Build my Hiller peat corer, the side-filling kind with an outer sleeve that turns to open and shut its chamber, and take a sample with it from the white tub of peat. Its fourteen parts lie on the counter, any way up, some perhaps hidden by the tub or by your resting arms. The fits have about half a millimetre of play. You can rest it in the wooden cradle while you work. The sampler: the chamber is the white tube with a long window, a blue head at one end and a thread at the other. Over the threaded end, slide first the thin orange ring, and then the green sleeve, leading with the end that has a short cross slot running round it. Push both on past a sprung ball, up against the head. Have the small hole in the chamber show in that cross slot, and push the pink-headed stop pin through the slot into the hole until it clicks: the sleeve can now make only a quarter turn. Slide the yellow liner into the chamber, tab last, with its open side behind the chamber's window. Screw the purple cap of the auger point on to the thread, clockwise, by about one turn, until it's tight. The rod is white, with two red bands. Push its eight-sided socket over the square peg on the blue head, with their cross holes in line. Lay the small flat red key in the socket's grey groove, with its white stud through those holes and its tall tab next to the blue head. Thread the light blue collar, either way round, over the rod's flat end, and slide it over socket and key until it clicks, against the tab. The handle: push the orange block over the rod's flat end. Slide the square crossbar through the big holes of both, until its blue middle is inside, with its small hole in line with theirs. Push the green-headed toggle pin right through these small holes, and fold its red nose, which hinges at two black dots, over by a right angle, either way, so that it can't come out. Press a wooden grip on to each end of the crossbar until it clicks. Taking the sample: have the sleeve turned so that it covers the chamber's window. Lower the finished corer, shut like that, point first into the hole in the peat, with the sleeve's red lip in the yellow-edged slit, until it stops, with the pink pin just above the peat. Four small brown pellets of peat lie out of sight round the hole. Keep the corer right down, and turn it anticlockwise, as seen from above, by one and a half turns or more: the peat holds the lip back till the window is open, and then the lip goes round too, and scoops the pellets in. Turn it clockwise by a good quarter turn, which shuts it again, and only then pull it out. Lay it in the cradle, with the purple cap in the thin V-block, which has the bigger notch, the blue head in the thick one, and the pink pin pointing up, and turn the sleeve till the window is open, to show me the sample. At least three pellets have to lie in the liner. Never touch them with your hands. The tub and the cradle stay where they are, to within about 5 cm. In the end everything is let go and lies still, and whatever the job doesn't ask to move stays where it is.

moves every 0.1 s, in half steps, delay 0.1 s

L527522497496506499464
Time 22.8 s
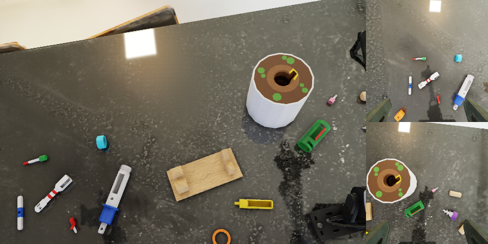C567 R578636341488589543598503521092 L390631292490587548598500520093

L554544494494514497464
L585570482493522497483
L602580469494526497500
L605592453492528498500
L600600448492526498500
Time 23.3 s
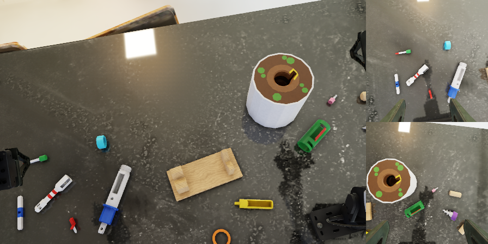C567 R579636341488589543598503521092 L405646289501591542600498503057

L587610440490524500500
L580616434490524500500
L565620429489524502500
L557622426491524504500
L542618429493520505500
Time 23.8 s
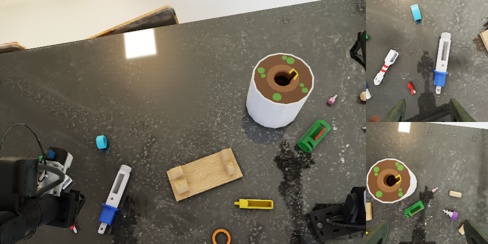C567 R579636341488589543598503521092 L424672275510594532598497479057

L531612435495518505500
L516596462497508504500
L507584485500504502500
L502548498
L499520496
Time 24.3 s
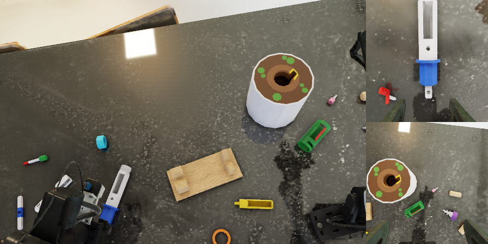C567 R579636341488589543598503521092 L429694265512596527595497467057

hold
L501498504
L501500504
L501500504
hold
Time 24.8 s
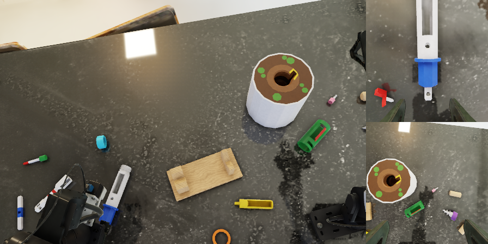C567 R579636341488589543598503521092 L429695264512596527594498467057

hold
hold
hold
L502514509500500502500
L503526515
